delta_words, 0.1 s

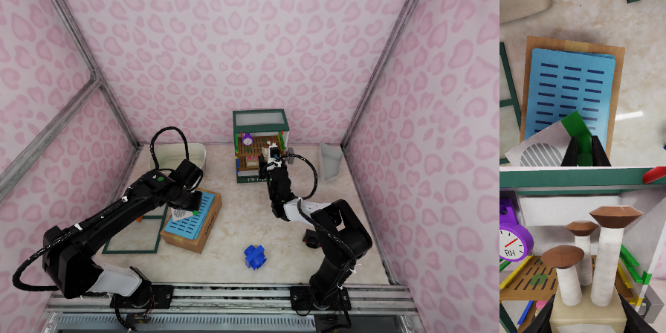R 81 653 604, -9 0 100, 100 1 9, 54. L -204 711 417, 7 94 34, 99 -1 -17, 14. Camera 880, 0 77 64, 100 0 0

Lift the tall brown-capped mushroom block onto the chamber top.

R right 6 down 2 near 31 tipnear 1 cw 1 tipright 1 close 41 L near 3 tipaway 1 cw 10 close 14
